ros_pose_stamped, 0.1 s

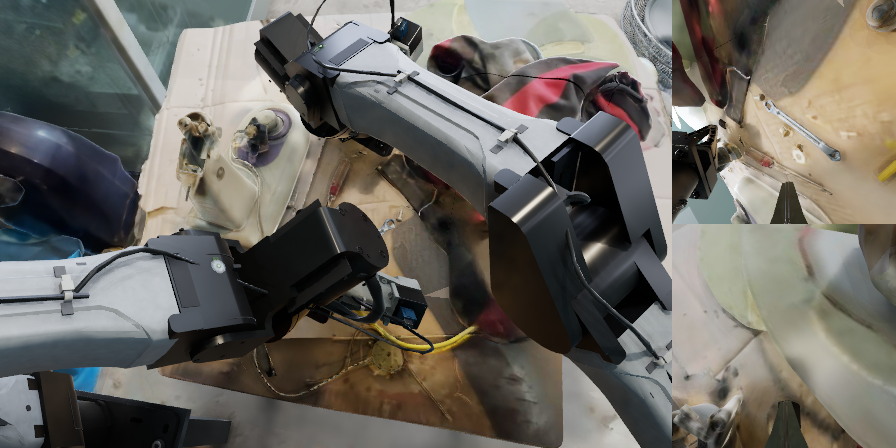R 440 32 25, 55 -27 -79, -46 -89 -2, 0. L 239 59 57, 61 -19 -77, -73 25 -64, 0. Camera 53 -3 559, 38 13 -92, 16 -98 -8
right_pose: {position: {x: 0.4399, y: 0.0323, z: 0.0246}, orientation: {x: 0.919, y: -0.226, z: 0.317, w: 0.068}}
right_gripper: {position: 0.0000}
left_pose: {position: {x: 0.2387, y: 0.0591, z: 0.0567}, orientation: {x: -0.548, y: 0.765, z: -0.271, w: 0.202}}
left_gripper: {position: 0.0000}

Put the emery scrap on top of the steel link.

right_pose: {position: {x: 0.4379, y: 0.0320, z: 0.0135}, orientation: {x: 0.921, y: -0.217, z: 0.313, w: 0.079}}
left_pose: {position: {x: 0.2385, y: 0.0592, z: 0.0567}, orientation: {x: -0.548, y: 0.765, z: -0.271, w: 0.202}}
